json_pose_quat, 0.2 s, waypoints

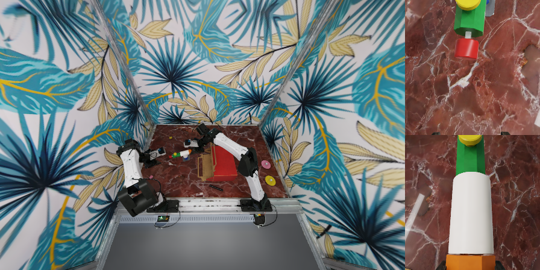R 314 130 183, -15 69 -71, 97 26 5, 33. L 239 339 196, 31 -43 -85, -92 -38 -14, 45. Camera -105 62 890, 63 -2 -78, -1 -100 2
{"right": {"position": [0.314, 0.130, 0.183], "rotation": [0.286, -0.557, -0.739, -0.249], "gripper": 0.033}, "left": {"position": [0.239, 0.339, 0.196], "rotation": [0.094, 0.787, -0.551, 0.261], "gripper": 0.045}}

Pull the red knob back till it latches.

{"right": {"position": [0.299, 0.146, 0.154], "rotation": [0.308, -0.527, -0.756, -0.238], "gripper": 0.000}, "left": {"position": [0.209, 0.332, 0.167], "rotation": [0.143, 0.804, -0.536, 0.213], "gripper": 0.044}}
